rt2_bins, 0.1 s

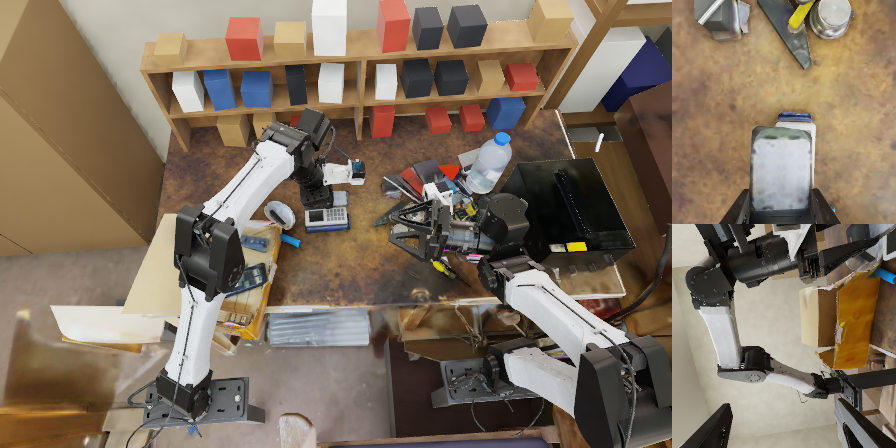R 251 -112 250, 25 97 -5, -10 -3 -99, 74. L 412 10 117, 6 -34 -94, -100 -1 -6, 43. Camera -86 19 914, 47 -3 -88, -7 -100 -1

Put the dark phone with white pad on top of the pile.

0 128 128 128 128 128 128 55 128 128 128 128 128 128 169
